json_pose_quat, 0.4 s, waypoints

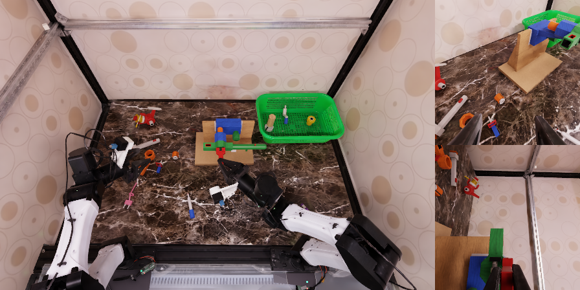R 271 -29 224, 69 72 1, -1 -1 100, 11. L 296 248 223, 70 -62 -36, -67 -75 1, 52. Camera -89 -15 912, 53 0 -85, 0 -100 0
{"right": {"position": [0.271, -0.029, 0.224], "rotation": [0.266, 0.261, 0.653, 0.660], "gripper": 0.011}, "left": {"position": [0.296, 0.248, 0.223], "rotation": [0.206, 0.770, -0.290, 0.529], "gripper": 0.052}}

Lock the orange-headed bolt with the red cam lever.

{"right": {"position": [0.271, -0.030, 0.216], "rotation": [0.268, 0.255, 0.652, 0.662], "gripper": 0.000}}
